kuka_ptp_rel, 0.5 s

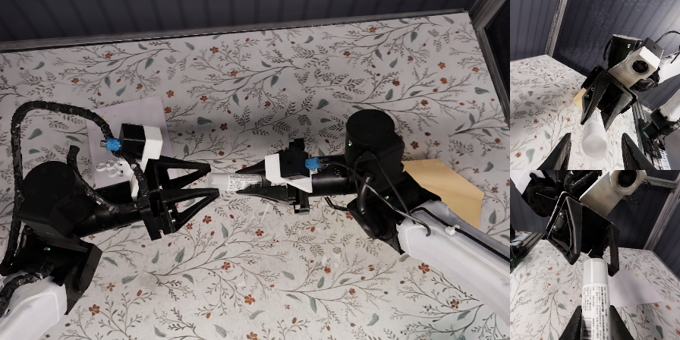R joints 23 97 53 27 -62 -25, 324 -2 212, 6 99 -13, 99 -4 16, 24. L joints -17 87 43 36 61 -19, 321 54 237, 21 -98 -6, -87 -22 43, 46. Camera 143 6 765, 34 -4 -94, -10 -100 1

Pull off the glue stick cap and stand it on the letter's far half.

R: PTP_REL {A1 0.00, A2 0.00, A3 0.00, A4 0.00, A5 0.15, A6 0.00}
R: GRIP(12.4)
L: PTP_REL {A1 -1.37, A2 0.91, A3 -0.08, A4 1.25, A5 -1.41, A6 -0.32}
L: GRIP(45.7)
